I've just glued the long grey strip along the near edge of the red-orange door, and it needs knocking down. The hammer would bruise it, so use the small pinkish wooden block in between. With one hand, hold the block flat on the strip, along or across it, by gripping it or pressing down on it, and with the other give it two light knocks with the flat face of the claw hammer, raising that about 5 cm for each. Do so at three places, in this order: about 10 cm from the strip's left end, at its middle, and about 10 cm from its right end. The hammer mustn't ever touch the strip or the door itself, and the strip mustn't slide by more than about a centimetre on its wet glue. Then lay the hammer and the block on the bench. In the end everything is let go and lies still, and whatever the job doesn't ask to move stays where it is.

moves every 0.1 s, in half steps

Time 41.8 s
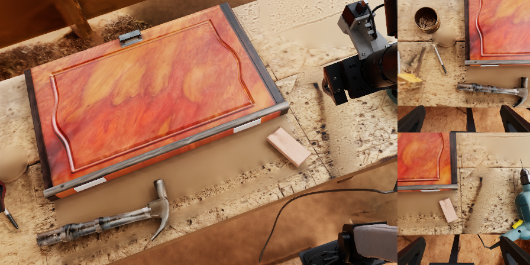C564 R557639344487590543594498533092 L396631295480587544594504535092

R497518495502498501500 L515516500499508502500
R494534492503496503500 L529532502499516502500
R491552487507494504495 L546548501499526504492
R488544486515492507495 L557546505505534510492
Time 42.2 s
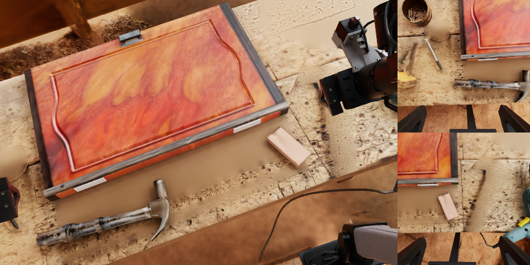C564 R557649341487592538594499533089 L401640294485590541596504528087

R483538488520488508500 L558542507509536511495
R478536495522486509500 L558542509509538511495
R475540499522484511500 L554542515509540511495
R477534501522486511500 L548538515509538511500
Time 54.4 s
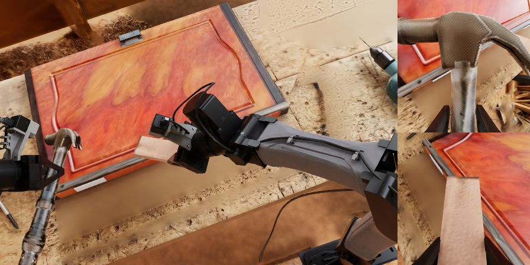C564 R470681324432572514522502597048 L411665317543584532590457493033

R403474508508480515490 L501398532529472461490
R401480503506476514490 L501390532532470458490
R416482501506478514490 L505394531534478464490
R418486494505476512490 L507388525536476463490
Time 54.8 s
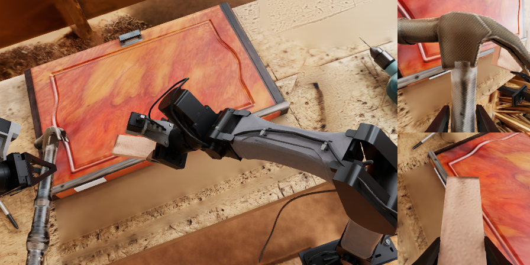C564 R459680325430571511516501599048 L407663317547580538583446510033

R418488489503472509490 L508380521539474462490
R404486491503468511490 L510372514543468455490
R403492489501466509490 L513368504546468453490
R415500484500464506490 L518366495546470451490
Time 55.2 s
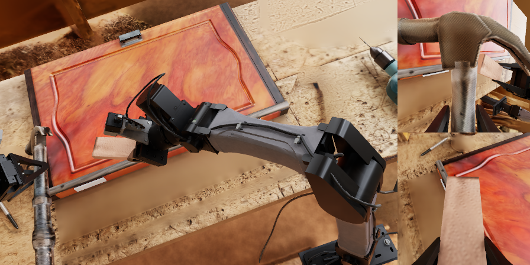C564 R449679326428569505507500600048 L403660316550573547572435524033

R420502482500464506490 L523364494551472451490
R429508480498462506490 L526368491553476449490
R433512479498462506490 L527370487555478452490
R437518481498462506490 L527372485556482454490
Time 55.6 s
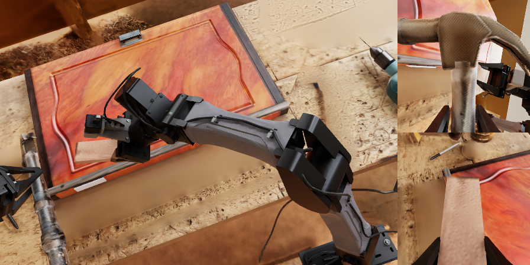C564 R438679326428569495492500600048 L402656309552559562548420537033

R442524478498462506490 L528372484559486458490
R449530476496462505490 L532378485562490461490
R453532477496462505490 L534384485563494465490
R457534476496462505490 L536392486561500471490
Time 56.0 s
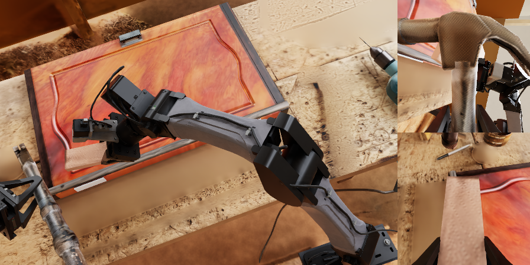C564 R431683325429569485479500598048 L404656303550545574523411538033

R461534478496462505490 L536394486561504477490
R467536477496468505490 L536406490561510485490
R474534477496476505490 L538416491559516493490
R481530480494484505490 L533412495556520503490
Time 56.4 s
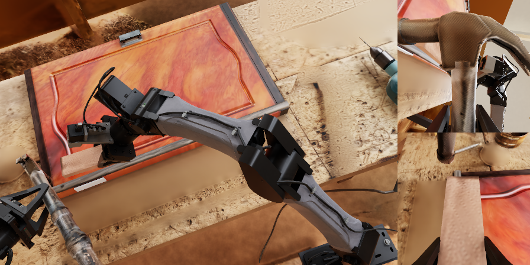C564 R428687325431569478470500595048 L406661300548533581505406535033

R481522481496486505490 L527412500553522512490
R478516485496488507490 L525412501553522518490
R479516487496488507490 L527416500552524522490
R479516485496490507490 L528420498547524523490
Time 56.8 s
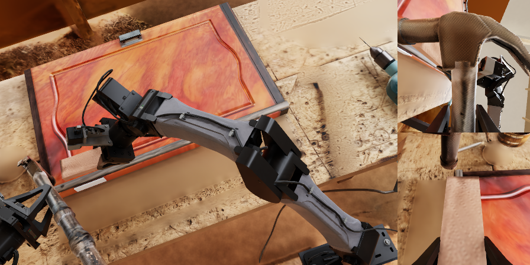C564 R428688324432570477469500595048 L406663300548529583501405532033

R481518486496490507490 L528420498547524523490
R481518486496490507490 L528422498547524523490
R481520488496490507490 L528424496547524523490
R480520490496490507490 L528422498547524525490
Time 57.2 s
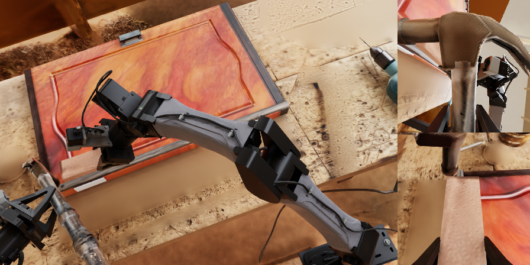C564 R427688324432570477468500595048 L407666300548528583500405532033

R480520490496490507490 L523414499546524527490
R480516490495490509490 L521410498546524527490
R480510490497490510490 L521410498546522527490
R480508490497490510490 L521408498546522527490
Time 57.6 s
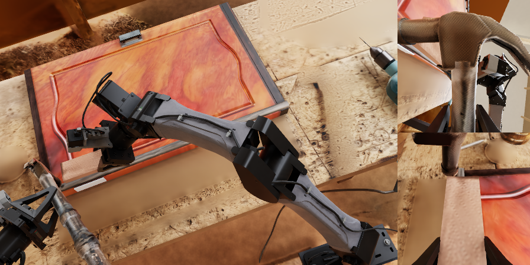C564 R427690323433570475467502594048 L408666300548528583500405532033

R481506492497492510490 L521410498546522527490
R485500495500494508490 L520410498545522524490
R488492498502496507490 L520416498543522524490
R491488501502498507490 L517430499536520519490
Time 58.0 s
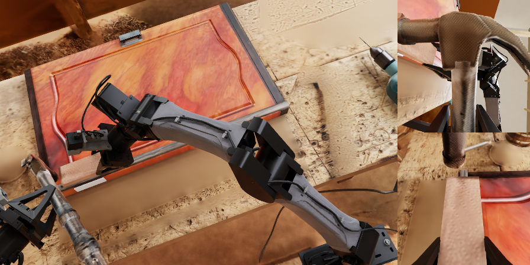C564 R426692322432568472464503593048 L409661300550524584505403524033

R495492503 L510446501529516515490
L505458504521512513490
L501470504515506511490
R504504501 L496482505508502507490
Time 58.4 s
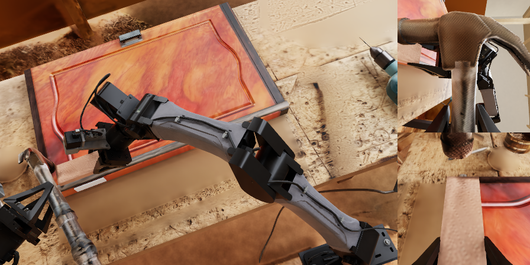C564 R425690322430566472464500593048 L411655300555517582511401513033

R504504501 L497496503
R504504501 L495504503
R504504501 L495506503
R504504501 L495506503
R504504501 L495506503
R504504501 L495506503
R504504501 L495506503
R504504501 L495506503
R504504501 L495506503
R504504501 L498508501
R504504499 L498508501
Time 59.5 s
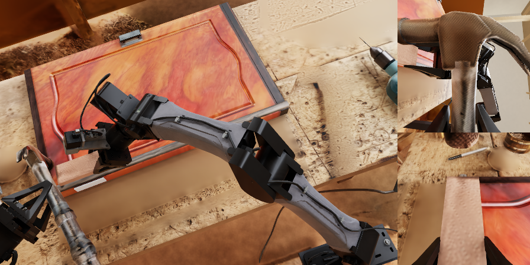C564 R425690322430566472464500593048 L411653300555516582513401510033

R504504499 L498508501
R504504499 L498506501
L500506500
L500504500
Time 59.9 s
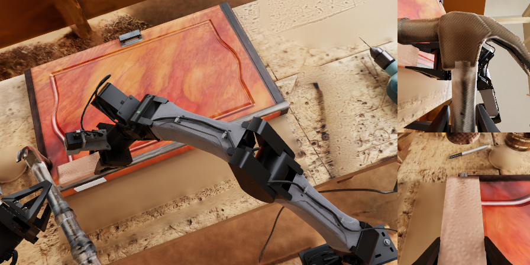C564 R425691322431567472464501593048 L410654300554517583513401511033

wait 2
R500496500
R500496500
R500496500
R499522502 L505522504
R499548502 L508544509
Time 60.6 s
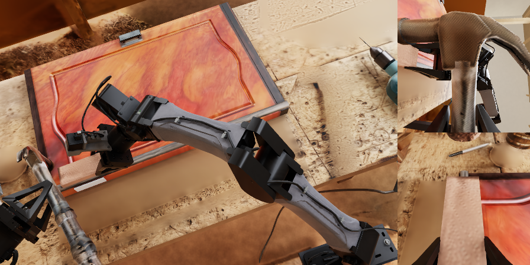C564 R426693322432567472464503593048 L411655301554517582513401512033

R497568503 L511564512
R492572506505502506490 L511578512
R484560510506502508490 L507564511
R482552511506502508490 L505542510508496507490
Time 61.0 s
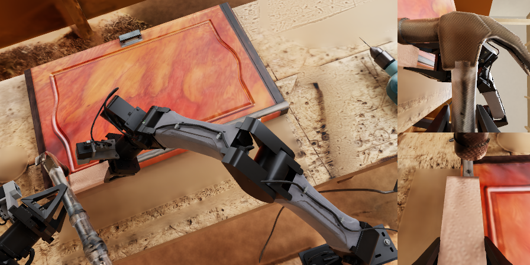C564 R427702321433568471464504593048 L413666303556519581509402516033

R484542512506502506490 L500516506512498510490
R489548509 L499504502512498510490
R493544508 L501530496510498507490
R498544508 L502562492506498506490
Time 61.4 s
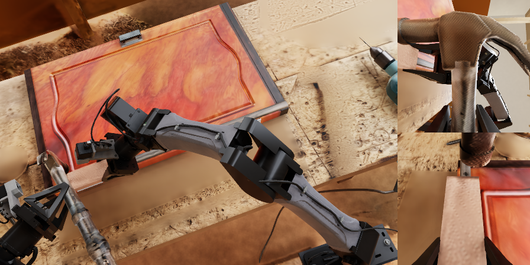C564 R426703321430566472464500593048 L413669304555517582512402513033

R500544506 L505570491
R500542506 L507574483505498504490
R501542504 L506566481512498510490
R501538504 L507572477514498510490
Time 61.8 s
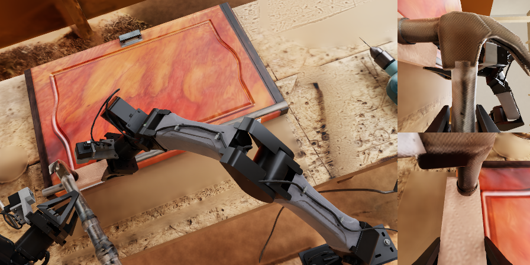C564 R425703322429565473464499593048 L414680303556517581513402511033

R503538503 L510570474505498504490
R504532501 L506528481495494496490
R504526499498500493490 L501488490485490489490
R504520499498500493490 L498458499481488486490
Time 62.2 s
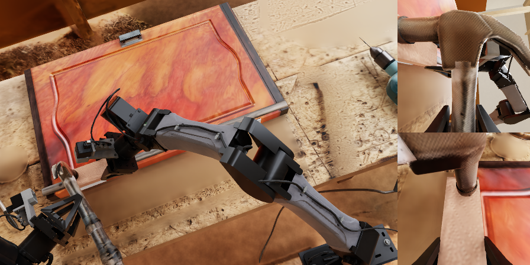C564 R425703322429565474465499594048 L414680302557514581517402505033

R506518500498500493490 L495458503485490489490
R506518500498500493490 L491446508490492493490
R504518499498500493490 L494442505488492492490
R504518499498500493490 L498432501490494493490
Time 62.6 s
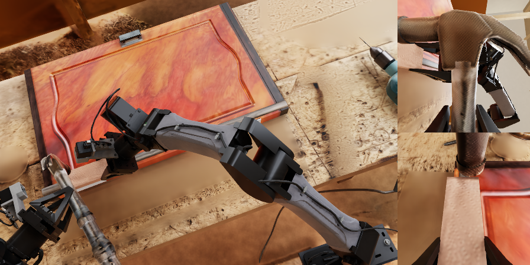C564 R425703322429565474465499594048 L413670303556515582515401508033

R505518497498498493490 L498448499493496496490
R506516500498500493490 L498472499493496496490
R507516498498500493490 L501530496492496493490
R509516497498500493490 L502566492493496496490
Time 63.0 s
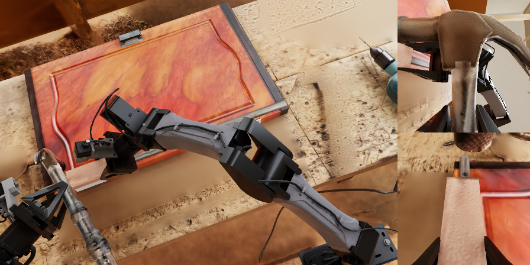C564 R424703323429565474464499593048 L413666304556516581513401510033

R507514498 L503590490
R507512498 L503574490
R507512498 L504566487506496506490
R507512498 L505556485515498513490
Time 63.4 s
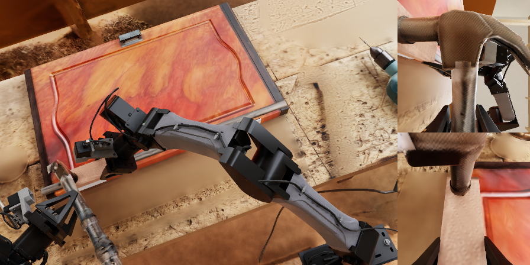C564 R424703323429565474464499593048 L413679303556518581510402515033

R507512498 L507572477514498510490
R507510498 L508568473506496506490
R507506498 L505526483495492496490
R507502498 L500488494485488489490
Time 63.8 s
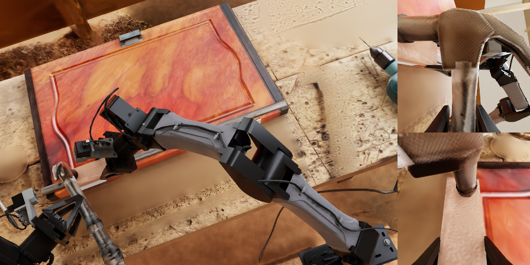C564 R424703323429565474464498593048 L415682302558513580519402502034

R507498498 L496458501481488486490
R506496495 L493456504486490490490
R506490495 L492444506490492493490
R507482498 L494440505490494493490
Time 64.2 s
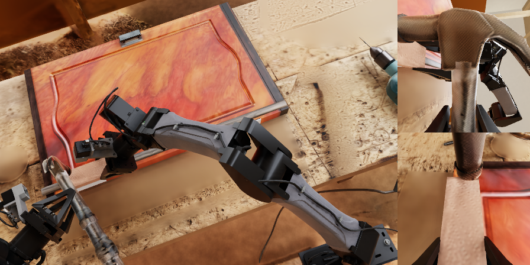C564 R424703323429566474464499593048 L413674303556514581516402506034

R507476498 L498428501490494493490
R504474499 L499440502493494496490
R502434499 L500426500493494496490
R502392501 L501412498491494495490
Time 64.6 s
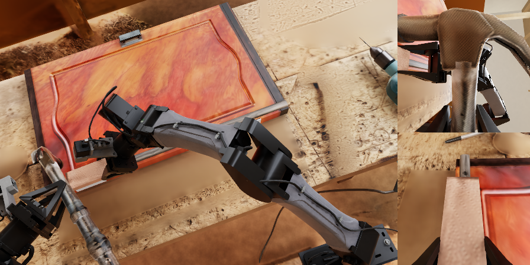C564 R426702322432568473464502593048 L413662303556515582515401508034

R499374502 L499408498491494495490
R494362505505500512490 L499410496
R519380514504498516490 L513446498494500498490
R547398523505498516490 L525476501493502496490
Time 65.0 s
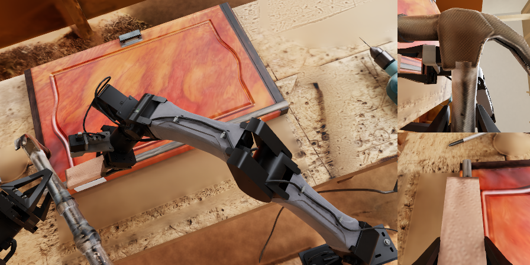C564 R429696322438573471465507593048 L414647304556516581514401510033

R554400527507498519490 L529490502494502498490
R562380536509498526490 L541490509498504499490
R529360530513498533490 L527484508
R534364525512496535490 L536480511505502504490
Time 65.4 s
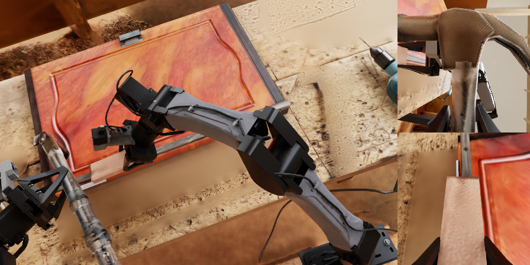C564 R441698327441576471468511594048 L420649306561519577511402515033

R539368524512494537490 L543476515509504505490
R527374515510492536490 L534476512510502507490
R531372528511494539490 L541474517514504509490
R537372530513494540490 L544474522516502509490
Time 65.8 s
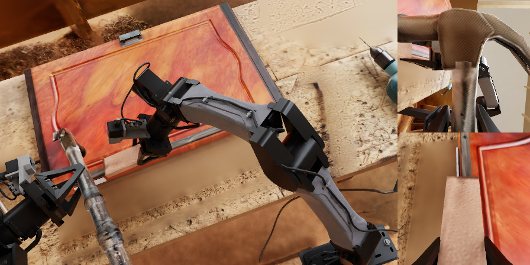C564 R450697330442576471468512594048 L428650308566520572511402517033

R554378527512492537490 L556474528517504507490
R532376525514492538490 L539474522517502507490
R534380525514492538490 L534478527517500505490
R542388519512492535490 L536482534515500505490
